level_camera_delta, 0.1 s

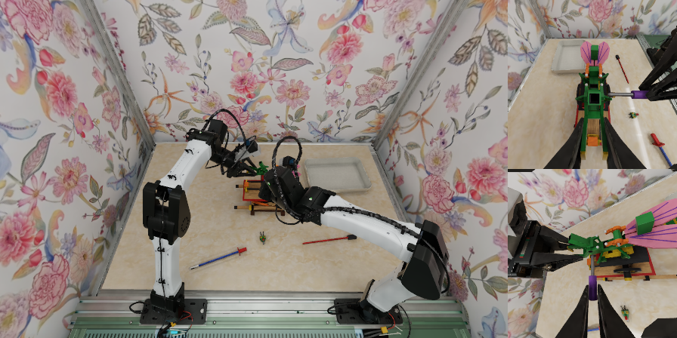R 46 643 465, -33 58 74, 86 51 -2, 10. L 2 660 541, 82 58 0, 0 -1 -100, 25. Camera 876, 0 77 64, 100 -1 0

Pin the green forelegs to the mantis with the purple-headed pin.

R497500504501500500490 L500500500500500500489
